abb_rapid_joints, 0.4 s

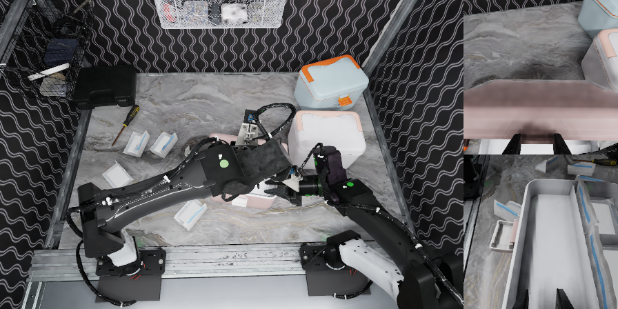R joints 18 56 27 -20 -52 -44, 182 -107 141, 15 88 -46, 99 -15 3, 24. L joints -71 98 101 -64 -40 -49, 236 -36 278, 73 -14 -67, -19 -98 -1, 31. Camera -99 17 897, 46 -2 -89, -3 -100 1
T_ROB_R: MoveAbsJ [18.0,55.7,27.1,-19.6,-51.5,-43.7], vmax, fine, tool0;
T_ROB_R: g_MoveTo 24.0;
T_ROB_L: MoveAbsJ [-70.5,98.1,101.3,-63.7,-40.4,-48.5], vmax, fine, tool0;
T_ROB_L: g_MoveTo 30.6;

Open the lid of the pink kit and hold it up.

T_ROB_R: MoveAbsJ [18.6,57.2,24.8,-18.3,-47.6,-42.9], vmax, fine, tool0;
T_ROB_R: g_MoveTo 23.4;
T_ROB_L: MoveAbsJ [-63.6,104.5,112.6,-64.3,-36.2,-40.7], vmax, fine, tool0;
T_ROB_L: g_MoveTo 26.9;
